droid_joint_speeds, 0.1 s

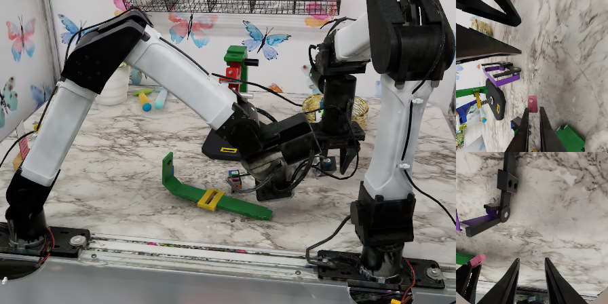R joints 16 91 57 -58 1 4, 241 -231 63, -2 0 -100, 23 -97 0, 37. L joints -81 121 80 -24 -40 13, 187 -135 52, 70 -22 -68, -72 -17 -68, 13. Camera -722 -154 617, 87 12 -48, 14 -99 0

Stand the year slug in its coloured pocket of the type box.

[0.02, 0.00, 0.00, 0.00, 0.02, 0.03, 0.60, 0.08, -0.10, 0.02, -0.29, 0.07, 0.59, 1.00]
